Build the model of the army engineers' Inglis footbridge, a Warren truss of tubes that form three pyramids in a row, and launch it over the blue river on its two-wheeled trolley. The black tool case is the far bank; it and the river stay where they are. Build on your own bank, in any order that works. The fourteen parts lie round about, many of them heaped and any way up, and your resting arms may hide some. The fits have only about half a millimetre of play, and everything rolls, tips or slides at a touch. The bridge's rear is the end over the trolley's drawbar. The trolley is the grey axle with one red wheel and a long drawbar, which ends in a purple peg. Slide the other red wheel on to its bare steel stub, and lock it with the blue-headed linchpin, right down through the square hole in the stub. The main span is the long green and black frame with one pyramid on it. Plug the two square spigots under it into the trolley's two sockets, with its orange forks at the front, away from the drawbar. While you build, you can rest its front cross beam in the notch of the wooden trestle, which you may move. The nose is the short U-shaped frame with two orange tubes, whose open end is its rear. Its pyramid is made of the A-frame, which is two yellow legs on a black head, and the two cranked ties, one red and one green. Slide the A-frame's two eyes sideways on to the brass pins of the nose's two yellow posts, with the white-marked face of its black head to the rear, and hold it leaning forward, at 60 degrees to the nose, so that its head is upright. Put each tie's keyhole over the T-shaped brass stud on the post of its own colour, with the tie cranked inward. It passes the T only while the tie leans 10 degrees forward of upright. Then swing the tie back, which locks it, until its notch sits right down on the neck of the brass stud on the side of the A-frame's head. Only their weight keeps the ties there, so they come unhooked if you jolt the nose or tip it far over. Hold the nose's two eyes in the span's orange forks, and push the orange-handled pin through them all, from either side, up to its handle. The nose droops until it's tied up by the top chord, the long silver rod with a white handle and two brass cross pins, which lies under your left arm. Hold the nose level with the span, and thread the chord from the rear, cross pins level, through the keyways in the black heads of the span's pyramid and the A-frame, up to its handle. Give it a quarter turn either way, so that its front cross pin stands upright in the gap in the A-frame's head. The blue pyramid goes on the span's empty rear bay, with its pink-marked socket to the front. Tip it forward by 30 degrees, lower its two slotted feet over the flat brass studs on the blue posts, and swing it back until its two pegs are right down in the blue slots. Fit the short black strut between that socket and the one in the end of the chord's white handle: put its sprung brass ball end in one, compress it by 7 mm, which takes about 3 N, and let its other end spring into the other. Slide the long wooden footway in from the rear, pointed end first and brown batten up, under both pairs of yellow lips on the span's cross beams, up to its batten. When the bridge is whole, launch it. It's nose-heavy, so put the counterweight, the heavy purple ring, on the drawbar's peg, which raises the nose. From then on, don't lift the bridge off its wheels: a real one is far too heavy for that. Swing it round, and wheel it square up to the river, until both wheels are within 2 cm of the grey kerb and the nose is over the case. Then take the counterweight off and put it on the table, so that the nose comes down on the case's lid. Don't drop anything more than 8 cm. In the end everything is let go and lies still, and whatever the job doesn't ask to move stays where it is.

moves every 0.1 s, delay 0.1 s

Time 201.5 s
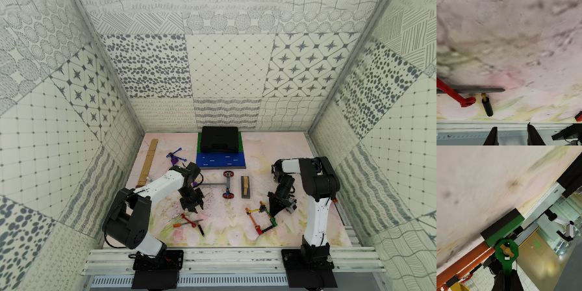C550 R558709316455551427538437433006 L472704320530592473581490557026

L457506488479469523500
L464508487482474519500
L475510487487484514500
L483512484490491511500
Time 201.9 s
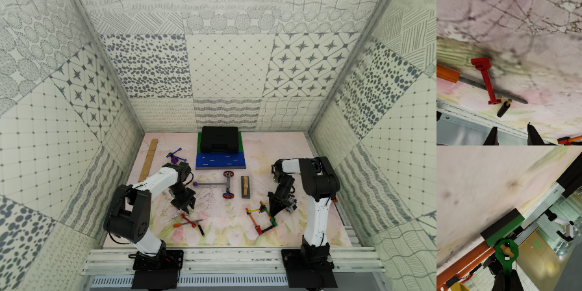C550 R558709316455551427538437433006 L463706320526591468562509578026

L488510485491496509500
L490507489493497508500
L491504493495498507500
L492503493495498507500
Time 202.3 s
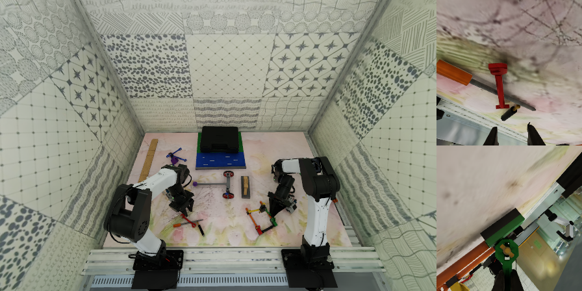C550 R558709316455551427538437433006 L462707318525591466560513579026

L492503493495499507500
L492503493495499506500
L492503493495499505500
L494501493496500504500
